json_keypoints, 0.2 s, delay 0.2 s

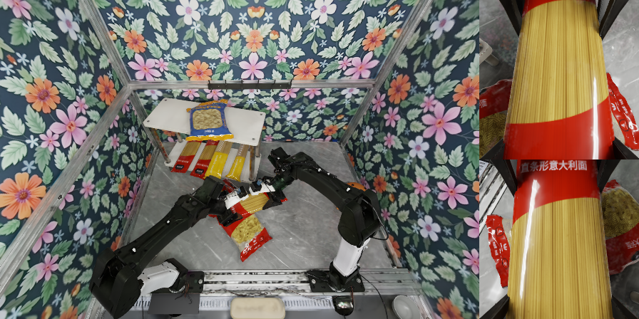R 269 -24 167, -23 59 -77, 94 35 -1, 76. L 229 77 162, 24 -62 -74, -93 -38 1, 76. Camera -108 60 897, 63 0 -78, 0 -100 -1
{"right": {"points": [297.2, -95.0, 259.7, 224.6, -40.9, 167.5, 314.4, -7.4, 166.2]}, "left": {"points": [200.1, 151.9, 250.8, 185.2, 59.1, 162.3, 273.6, 95.2, 161.1]}}

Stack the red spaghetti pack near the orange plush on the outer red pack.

{"right": {"points": [297.1, -93.7, 259.9, 216.0, -43.6, 167.2, 323.3, -3.6, 165.7]}, "left": {"points": [201.0, 151.8, 251.8, 205.7, 65.9, 163.7, 256.8, 86.9, 163.2]}}
